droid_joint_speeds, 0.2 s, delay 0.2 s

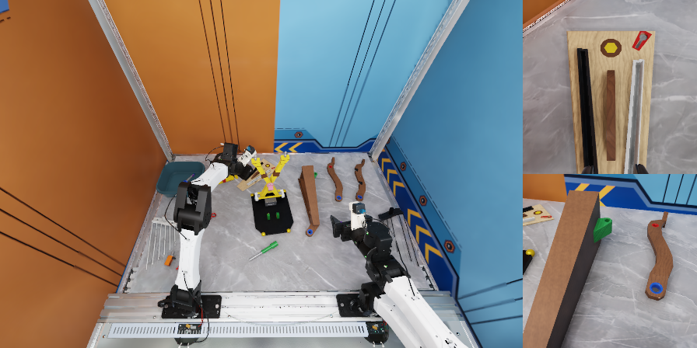R joints 10 32 13 0 0 0, 274 -257 142, 92 16 -34, 18 -98 1, 94. L joints -13 131 106 -24 21 22, 566 117 84, 51 -48 -71, -69 -73 0, 25. Camera -129 51 876, 64 1 -76, 0 -100 -1

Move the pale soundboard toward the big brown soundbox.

[0.00, 0.00, 0.00, 0.00, 0.00, 0.00, 0.00, -0.05, 0.33, 0.32, 0.04, -0.03, -0.04, 0.75]
